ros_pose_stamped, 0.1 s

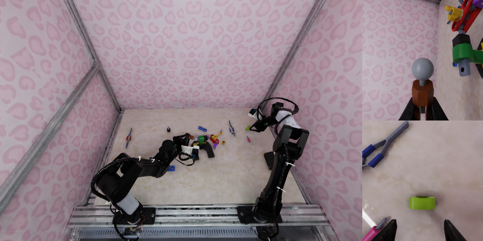R 509 -425 56, 36 35 -87, 69 -72 -1, 56. L 353 33 172, 79 -60 -12, -21 -8 -97, 20. Camera -133 67 872, 66 0 -75, -1 -100 -1
right_pose: {position: {x: 0.5094, y: -0.4249, z: 0.0564}, orientation: {x: -0.897, y: -0.358, z: -0.239, w: 0.100}}
right_gripper: {position: 0.0563}
left_pose: {position: {x: 0.3533, y: 0.0332, z: 0.1716}, orientation: {x: -0.396, y: 0.636, z: -0.619, w: 0.234}}
left_gripper: {position: 0.0203}

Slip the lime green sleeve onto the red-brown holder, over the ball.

right_pose: {position: {x: 0.5099, y: -0.4263, z: 0.0590}, orientation: {x: -0.897, y: -0.357, z: -0.239, w: 0.099}}
right_gripper: {position: 0.0559}
left_pose: {position: {x: 0.3308, y: 0.0392, z: 0.2154}, orientation: {x: -0.345, y: 0.584, z: -0.688, w: 0.258}}
left_gripper: {position: 0.0000}
